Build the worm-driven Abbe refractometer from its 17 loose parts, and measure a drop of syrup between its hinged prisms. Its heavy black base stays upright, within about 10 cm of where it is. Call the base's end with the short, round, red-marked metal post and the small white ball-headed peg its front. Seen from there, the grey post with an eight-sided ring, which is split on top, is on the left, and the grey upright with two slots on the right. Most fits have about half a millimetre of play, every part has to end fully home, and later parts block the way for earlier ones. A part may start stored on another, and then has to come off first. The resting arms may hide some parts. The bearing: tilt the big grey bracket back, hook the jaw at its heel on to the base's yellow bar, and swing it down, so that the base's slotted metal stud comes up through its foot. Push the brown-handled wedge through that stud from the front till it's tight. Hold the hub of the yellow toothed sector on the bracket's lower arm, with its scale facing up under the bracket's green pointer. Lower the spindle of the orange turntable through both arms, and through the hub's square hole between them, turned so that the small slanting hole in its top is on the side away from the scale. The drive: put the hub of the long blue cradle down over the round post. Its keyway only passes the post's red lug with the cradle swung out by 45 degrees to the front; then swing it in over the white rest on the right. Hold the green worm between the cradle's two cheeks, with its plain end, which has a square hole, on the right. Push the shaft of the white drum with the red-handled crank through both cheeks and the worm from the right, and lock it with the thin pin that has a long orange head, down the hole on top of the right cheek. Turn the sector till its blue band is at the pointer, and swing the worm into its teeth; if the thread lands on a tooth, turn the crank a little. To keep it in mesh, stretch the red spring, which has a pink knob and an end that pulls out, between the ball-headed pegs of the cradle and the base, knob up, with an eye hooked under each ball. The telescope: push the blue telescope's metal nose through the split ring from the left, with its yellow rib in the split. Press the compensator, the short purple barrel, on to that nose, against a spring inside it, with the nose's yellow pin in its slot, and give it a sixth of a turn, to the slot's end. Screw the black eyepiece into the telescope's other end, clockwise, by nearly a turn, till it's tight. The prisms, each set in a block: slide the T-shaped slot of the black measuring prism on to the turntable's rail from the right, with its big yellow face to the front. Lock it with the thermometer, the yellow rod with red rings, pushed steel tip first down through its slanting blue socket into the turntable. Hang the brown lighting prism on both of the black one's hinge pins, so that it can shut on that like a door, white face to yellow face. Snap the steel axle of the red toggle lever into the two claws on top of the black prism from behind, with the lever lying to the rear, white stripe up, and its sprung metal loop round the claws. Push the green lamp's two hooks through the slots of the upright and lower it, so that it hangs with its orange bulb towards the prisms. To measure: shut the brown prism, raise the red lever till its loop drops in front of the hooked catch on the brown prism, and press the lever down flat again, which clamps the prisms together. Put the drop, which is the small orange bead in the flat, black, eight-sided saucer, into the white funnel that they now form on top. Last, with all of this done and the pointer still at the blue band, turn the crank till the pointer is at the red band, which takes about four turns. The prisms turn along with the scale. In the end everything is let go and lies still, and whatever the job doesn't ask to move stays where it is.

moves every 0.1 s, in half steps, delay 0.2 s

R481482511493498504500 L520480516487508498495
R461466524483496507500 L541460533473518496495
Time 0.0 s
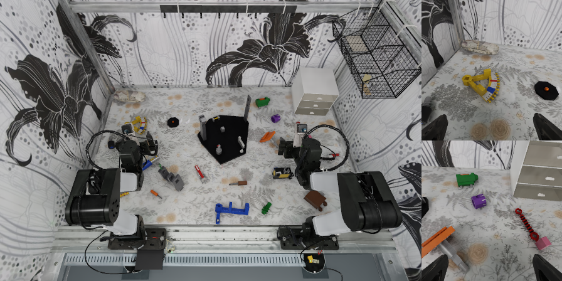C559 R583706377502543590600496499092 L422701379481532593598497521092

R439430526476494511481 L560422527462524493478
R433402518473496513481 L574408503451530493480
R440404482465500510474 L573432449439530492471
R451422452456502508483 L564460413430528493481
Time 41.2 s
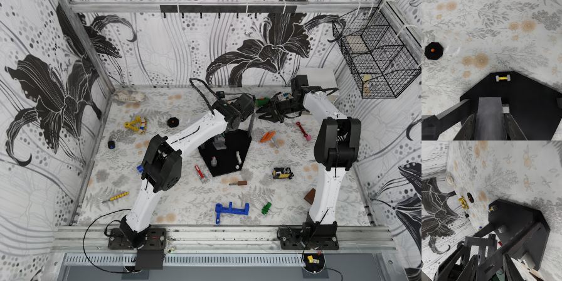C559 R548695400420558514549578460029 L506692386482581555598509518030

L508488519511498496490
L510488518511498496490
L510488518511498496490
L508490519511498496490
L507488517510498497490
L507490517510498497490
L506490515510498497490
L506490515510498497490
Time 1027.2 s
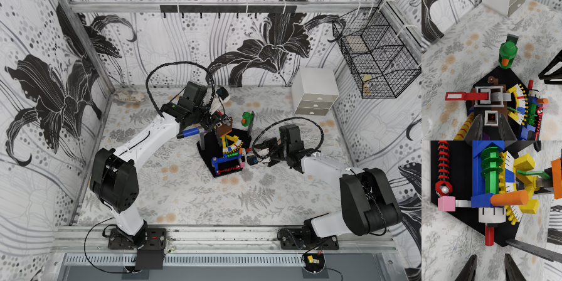C559 R543708364444569546480435574032 L507675381558570542558501419016

L499494503
L499492503
L499494503
L499492503
L499492503
L499492503
L499492503
L499492503
R489512508 L496484500500498500500
R479524516 L493478499
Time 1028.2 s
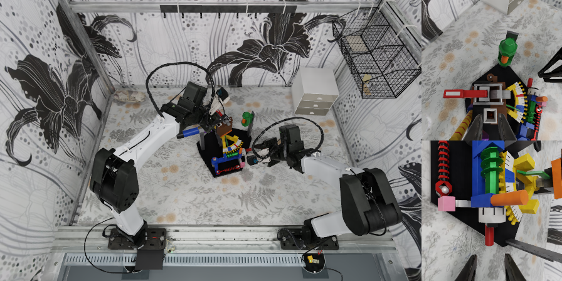C559 R543708364444569546480435574032 L507676380557570542558501419016

R480524518 L493480499
R480520522 L489476497
R480510527504504503500 L486474496
R482504526505504504500 L487476498
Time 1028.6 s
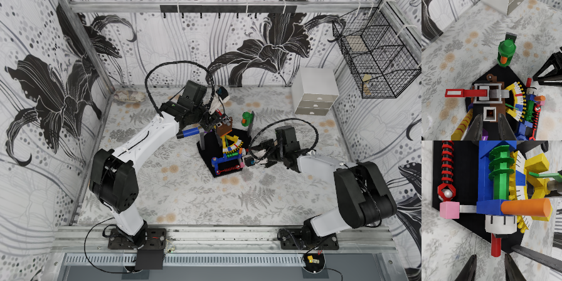C559 R541713364445571544478437575032 L506674380557571542558501419016

R482502526505504504500 L487476498
R485498526506504503500 L487478498
R484500525505502502500 L487478498
R488498520 L487476498
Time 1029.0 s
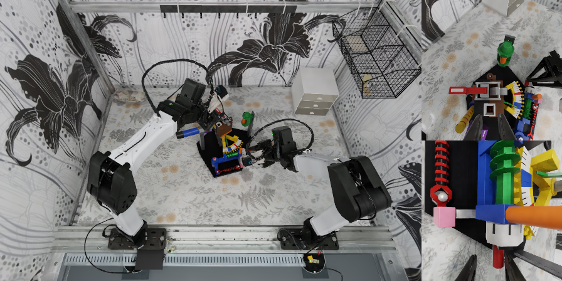C559 R539715366444571544479437575032 L505671379557570542559501419016

R492494518 L487476498
R493492517 L486476496
R492492515 L489482497
R494492515 L493488499
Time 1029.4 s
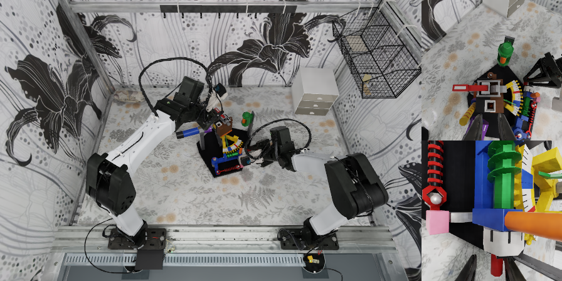C559 R539716366445570544479436574032 L504668378557570542559501419016

R493494513 L496492500
R493494513 L496492502
R493494513 L496492502
R493494513 L496492502
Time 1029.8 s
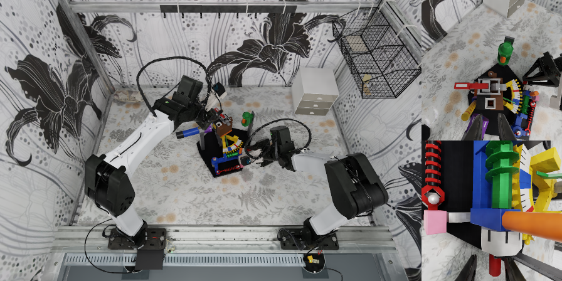C559 R538716367445570545479436574032 L504668378557571542559500420016

R493494513 L496492502
R495494512 L496492502
R498496505 L496492502
L496492502
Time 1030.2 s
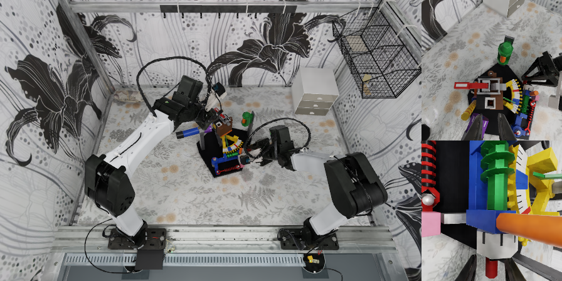C559 R538715368444570545479435574032 L504668378557571542559500420016

L498492501
L499492503
L499492503
L498492501
L498494501
L498496501
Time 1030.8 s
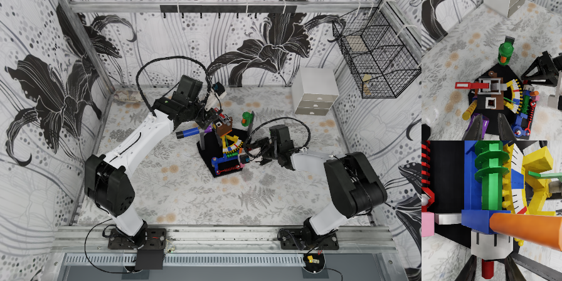C559 R538715368444569546480435573032 L503667378557571542560501420016

L498496501
L498496501
L498496501
L498496501
L500496500
L502496499
L502496499
L502496499
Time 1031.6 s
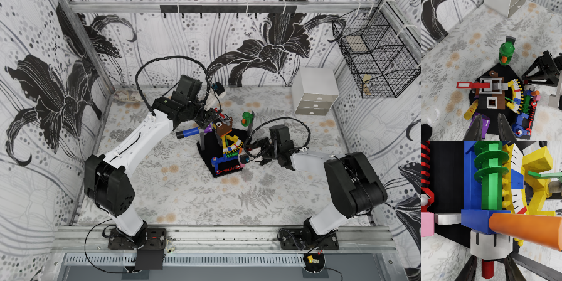C559 R538715368444569546480435573032 L503667378557571543559501420016

L502496499
L502496499
hold
hold
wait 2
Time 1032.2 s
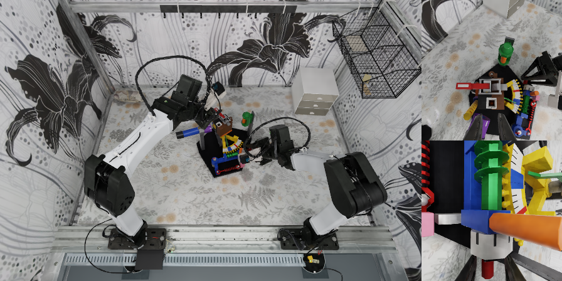C559 R538715368444569546480435573032 L503667378557570542559501419016

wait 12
R500500500500500500468
R500500500500500500468
R500500500500500500488
R500500500500500500489
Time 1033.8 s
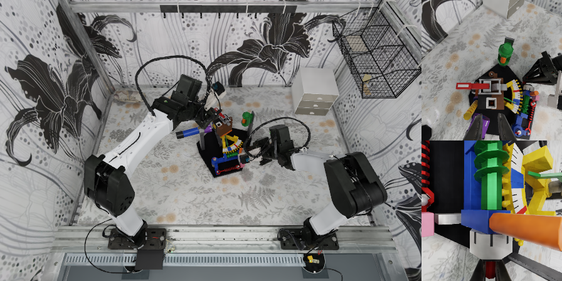C559 R538715368444569546480435573011 L503667378557570542559501419016

R500500500500500500489
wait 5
R499498507
R499496514500502500490
R498490517
R498484522
R497480520
R498480517
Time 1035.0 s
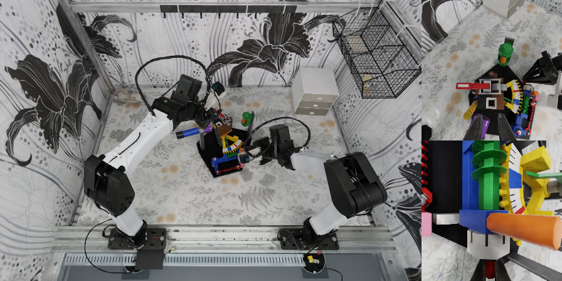C559 R537714369444569546480435573011 L503667378557570542559501419016

R499476514
R500470512
R500468509
R501462506
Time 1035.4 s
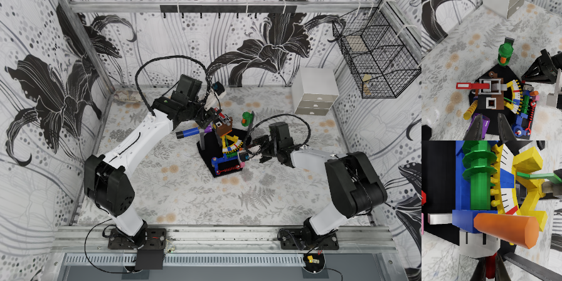C559 R537713370445570545480436574011 L503667378557570542559501419016

R500462500
R502464495
R501470490
R504476486
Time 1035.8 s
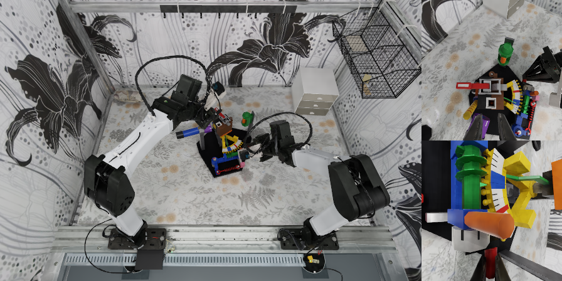C559 R538709370445569546480435573011 L503667378557570542559501419016

R505482484
R506486481
R506490478
R505494477
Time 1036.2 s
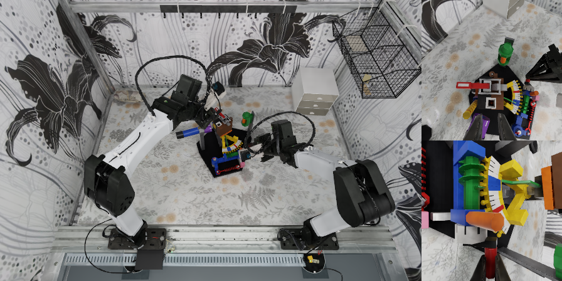C559 R538707368445569547480435573011 L503667378557570542559501419016

R505500477
R505504477
R506508478
R506512478
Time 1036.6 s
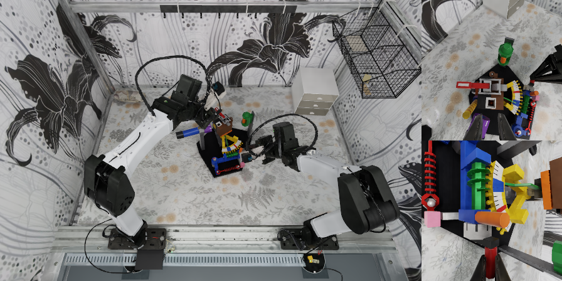C559 R539706365445569547481434573011 L503667378557570542559501419016

R506518481
R506522481
R505526484
R505532484493498499490
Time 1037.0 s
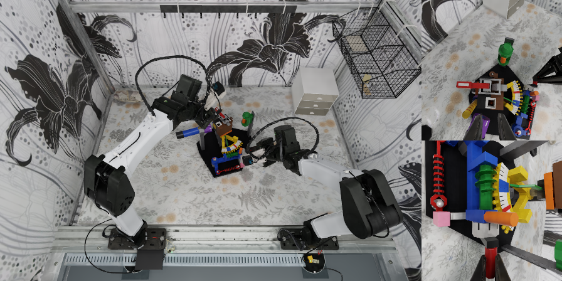C559 R539706363444567548481433572011 L503667378557570542559501419016

R505538484492498498490
R505546484489498497490
R506552485486500496490
R506558485485500497490
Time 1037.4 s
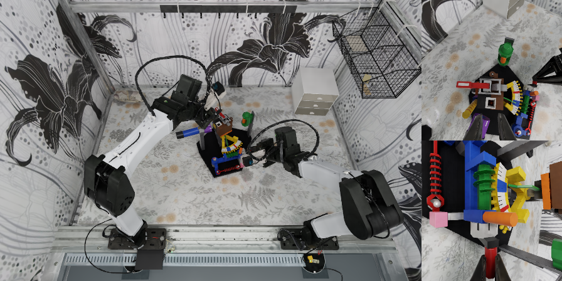C559 R539706364443565551482430569011 L503667378557570542559501419016

R507564487482500496490
R508568485478500494490
R507570480476500493490
R509570479473500492490
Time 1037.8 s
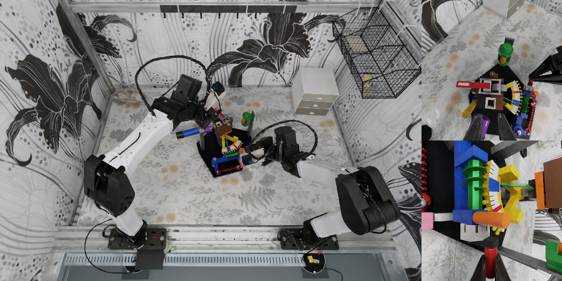C559 R538707367442561554483426565011 L503667378557570542559501419016

R507566480473500492490
R508564482473500492490
R508556485474498494490
R505546488476498493490
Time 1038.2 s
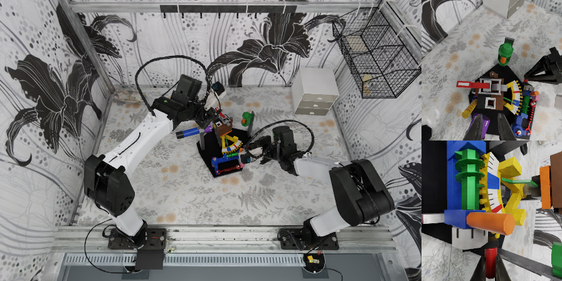C559 R538710369443562554483427566011 L503667378557570542559501419016

R502534492479498495490
R500516500485496497490
R499502510490498499490
R497496515493498499490
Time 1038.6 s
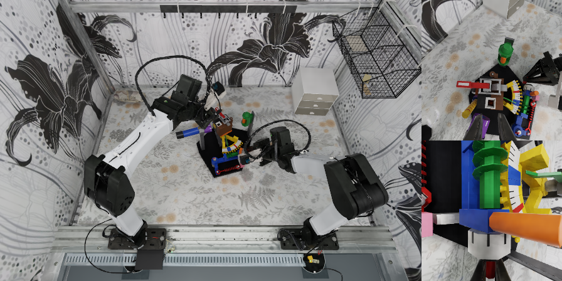C559 R538715368445568549481433572011 L503667378557570542559501419016

R496492514
R497490515
R497484515
R500480516
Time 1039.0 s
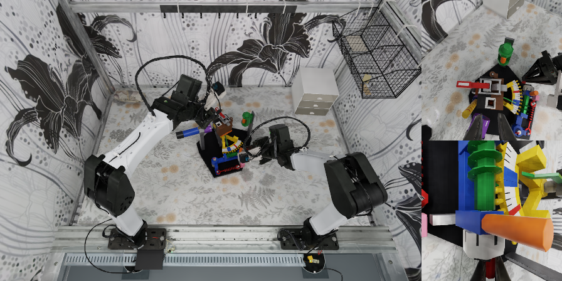C559 R537714369445569547481435573011 L503667378557570542559501419016

R499476514
R500472512
R498468508
R498464505
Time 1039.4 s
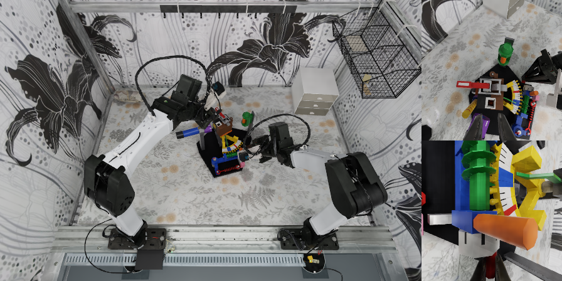C559 R537713370445570545480436575011 L503667378557570542559501419016

R500460500
R502462495
R503468489
R504474486
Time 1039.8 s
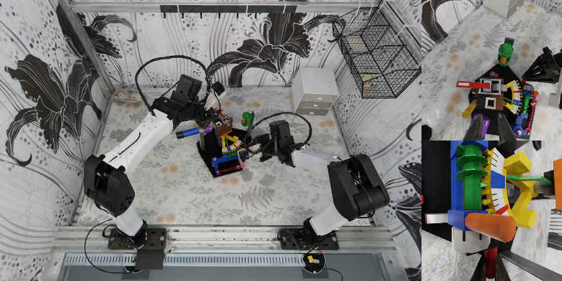C559 R537709370445569547480435574011 L503667378557570542559501419016

R505480484
R506484481
R506490478
R505494477
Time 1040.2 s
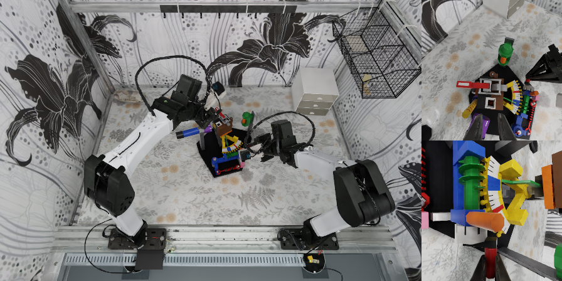C559 R538707368445569547480435574011 L503667378557570542559501419016

R505500477
R505502477
R504508477
R504512477
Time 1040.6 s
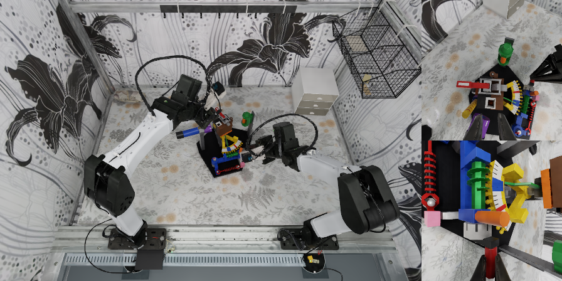C559 R539706365445569547481435573011 L503667378557570542559501419016

R505518479
R504522482
R504528482
R504532482492498498490
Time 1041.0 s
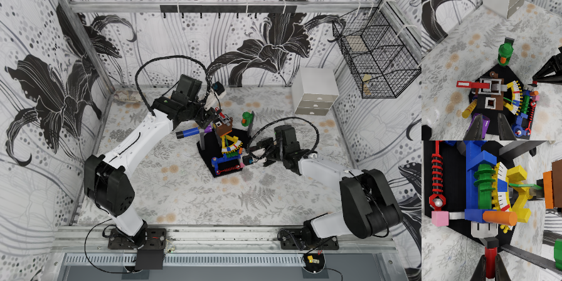C559 R539706363444567549481433572011 L503667378557570542559501419016

R504538482490498499490
R504544482489498497490
R505546479486498496490
R506552481485500497490
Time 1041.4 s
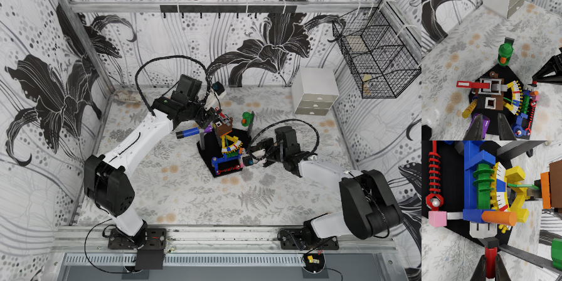C559 R539706364443565551482430569011 L503667378557570542559501419016

R506558481482500496490
R506558478481500494490
R508560473478500494490
R510558467476500493490
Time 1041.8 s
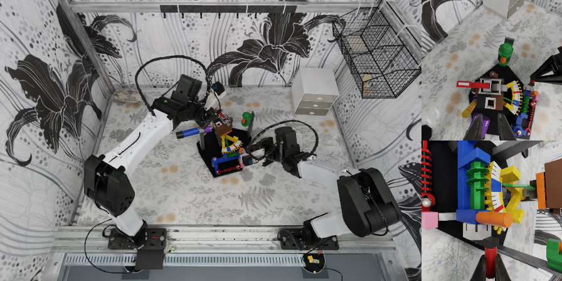C559 R538706366442562554483427566011 L503667378557570542559501419016

R511558466474500494490
R510558465474500494490
R510558465474500494490
R510558465474500494490
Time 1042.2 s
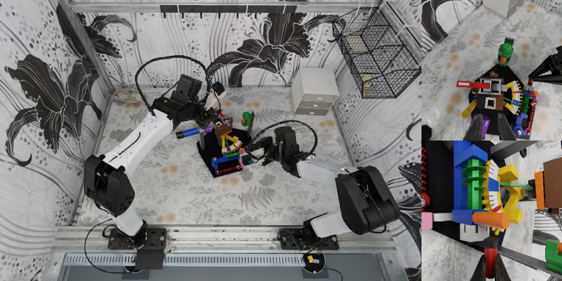C559 R538706367442561554483426565011 L503667378557570542559501419016

R512558464474500494490
R512558464473500492490
R510554465474500494490
R512554464474500494490
R512554464474500494490
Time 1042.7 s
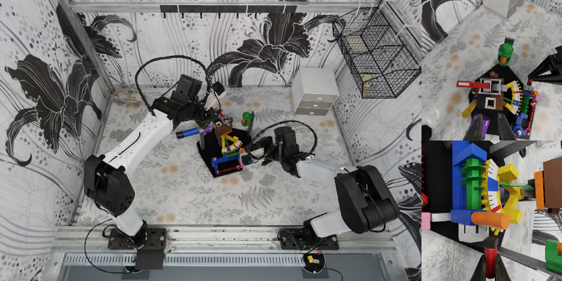C559 R538706367442561554483426565011 L503667378557570542559501419016

R511554462474500494490
R511554462474500494490
R511554462473500492490
R512554464473500492490
R511554462473500492490
R511554462473500492490
R512554464473500492490
R500500500500500500490
hold
R501504497
R501504497
R501504497
R500500500
R500500500500500500490
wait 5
R502498499484500495490
R505496497470500491490
R505496493470500491490
R503496489481500494490
R504498486490498499490
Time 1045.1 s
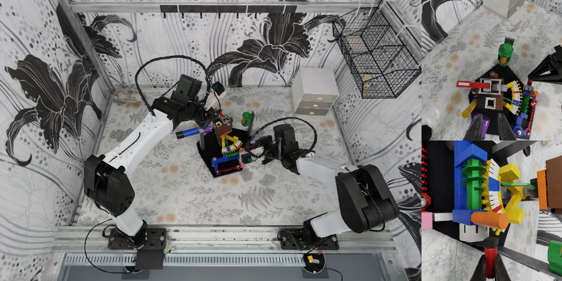C559 R538706367444567549481433571011 L503667378557570542559501419016

R504496486493498499490
R506498481495498498490
R506498478
R506500478
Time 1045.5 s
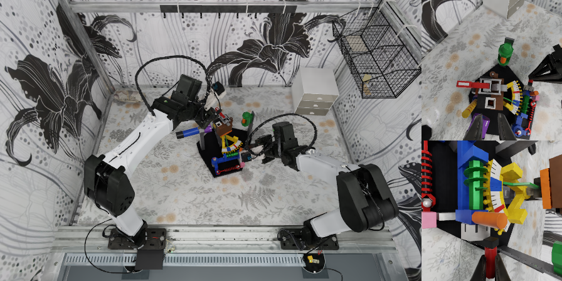C559 R538706366445569547481434573011 L503667378557570542559501419016

R505502479
R505506479
R505506479
R505510479
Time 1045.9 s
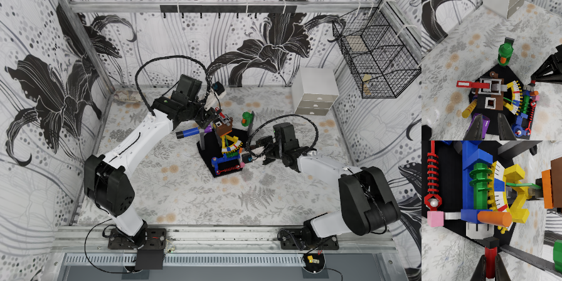C559 R539706364445569547481435573011 L503667378557570542559501419016

R504510482
R504512482
R505514484
R504516482
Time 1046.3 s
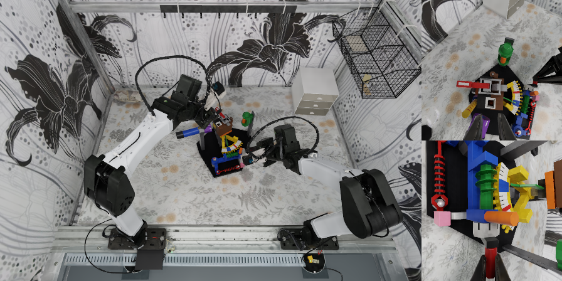C559 R539707363445569547481434573011 L503667378557570542559501419016

R504520482
R505518484495498498490
R503518485492498498490
R503518485492498498490
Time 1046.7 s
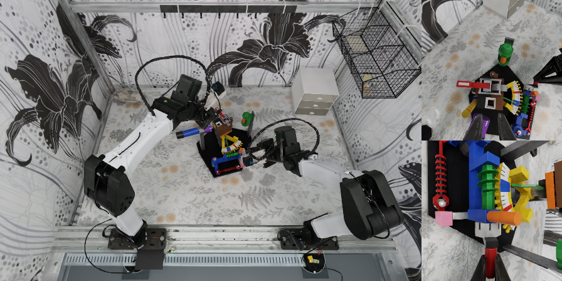C559 R539707363444567548481433572011 L503667378557570542559501419016

R503518485492498498490
R503518485492498498490
R503518485492498498490
R503518485492498498490
R503518485492498498490
R503518485492498498490
R503518485492498498490
R503518485492498498490
R503518485492498498490
R503518485492498498490
R506522481492498498490
R508526477490498499490
R507530476489498497490
R505534477489498497490
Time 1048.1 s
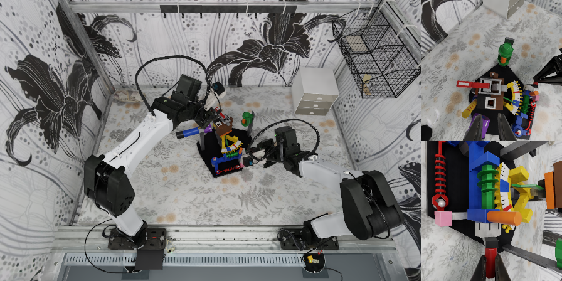C559 R539707363444567549481432571011 L503667378557570542559501419016

R507538480489498497490
R505540484489500497490
R503532494492500498490
R500516504
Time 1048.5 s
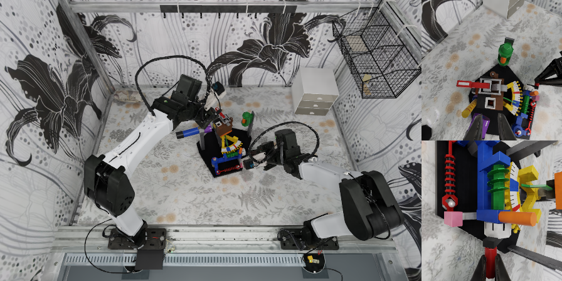C559 R540712360445570546481436574011 L503667378557570542559501419016

R500514504
R499514507
R500514509
R499514510
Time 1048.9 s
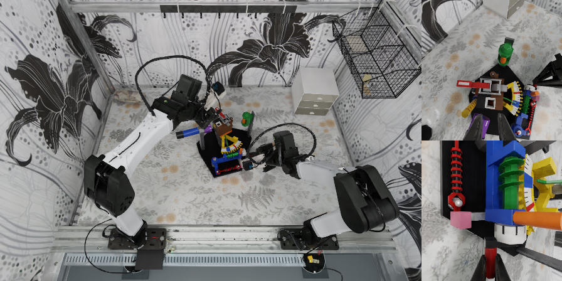C559 R540714361445570546481436575011 L503667378557570542559501419016

R500512512
R498510513
R499510514
R499510514
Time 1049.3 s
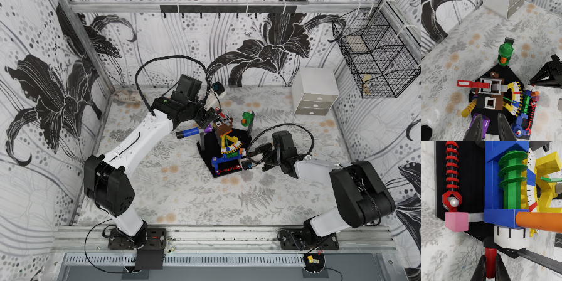C559 R539715362445569546481435574011 L503667378557570542559501419016

R499508514
R499506514
R497506515
R498504517
